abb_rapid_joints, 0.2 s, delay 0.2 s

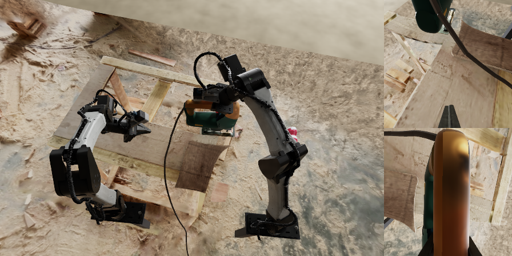R joints 32 122 142 -87 -12 -60, 375 -34 954, 21 39 -90, 97 3 24, 28. L joints 10 90 63 -60 57 86, 295 218 852, 17 -82 -54, -98 -21 1, 0. Camera -102 14 1655, 47 3 -88, 9 -100 1
T_ROB_R: MoveAbsJ [32.2,122.3,142.2,-87.0,-12.4,-60.1], vmax, fine, tool0;
T_ROB_R: g_MoveTo 28.1;
T_ROB_L: MoveAbsJ [10.2,90.3,63.5,-60.4,57.1,85.9], vmax, fine, tool0;
T_ROB_L: g_MoveTo 0.0;

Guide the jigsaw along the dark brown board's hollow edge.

T_ROB_R: MoveAbsJ [30.9,124.3,138.0,-83.9,-14.3,-60.7], vmax, fine, tool0;
T_ROB_R: g_MoveTo 0.0;
